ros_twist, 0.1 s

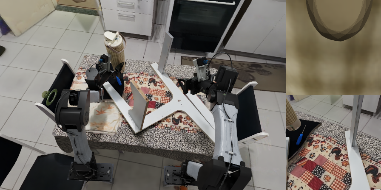R 376 -204 291, 74 49 -47, 49 -86 -12, 92. L 537 148 206, 85 -51 9, -51 -86 -1, 77. Camera -86 -3 891, 52 0 -86, 4 -100 2

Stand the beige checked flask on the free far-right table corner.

right_twist: {linear: {x: 0.084, y: 0.061, z: -0.026}, angular: {x: 0.29, y: -0.40, z: 0.43}}
right_gripper: {position: 0.092}
left_twist: {linear: {x: -0.031, y: -0.145, z: 0.021}, angular: {x: 0.02, y: -0.02, z: -0.62}}
left_gripper: {position: 0.037}
